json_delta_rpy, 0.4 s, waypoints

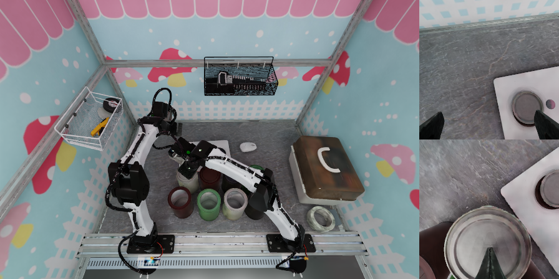R 276 155 157, 20 33 -92, 85 -52 0, 0. L 495 251 201, 59 -6 -81, -11 -99 0, 99. Camera -115 47 878, 63 0 -78, -1 -100 0

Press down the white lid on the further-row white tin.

{"right": {"position": {"x": 1.3, "y": 3.0, "z": 3.3}, "rotation": {"roll": 0.3, "pitch": 0.2, "yaw": 0.0}}, "left": {"position": {"x": -0.3, "y": 0.1, "z": 0.2}, "rotation": {"roll": 0.0, "pitch": -0.1, "yaw": 0.1}, "grip": 1.00}}
